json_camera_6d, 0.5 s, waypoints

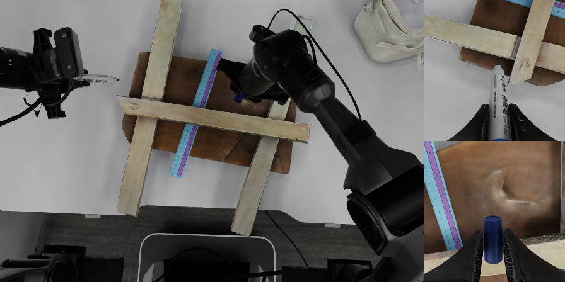R 64 -103 760, -16 12 98, 88 47 9, 16. L -236 -113 669, 37 -6 93, 17 99 -1, 15. Camera 859, 0 -22 -98
{"right": {"position": [0.064, -0.103, 0.760], "rotation": [0.448, -0.875, 0.182, 0.879, 0.469, 0.091], "gripper": 0.016}, "left": {"position": [-0.236, -0.113, 0.669], "rotation": [0.911, -0.161, -0.379, 0.172, 0.985, -0.006], "gripper": 0.015}}

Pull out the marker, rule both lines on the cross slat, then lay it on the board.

{"right": {"position": [0.084, -0.112, 0.804], "rotation": [0.165, -0.984, 0.067, 0.986, 0.163, -0.035], "gripper": 0.000}, "left": {"position": [-0.243, -0.110, 0.671], "rotation": [0.913, -0.121, -0.389, 0.121, 0.992, -0.025], "gripper": 0.000}}
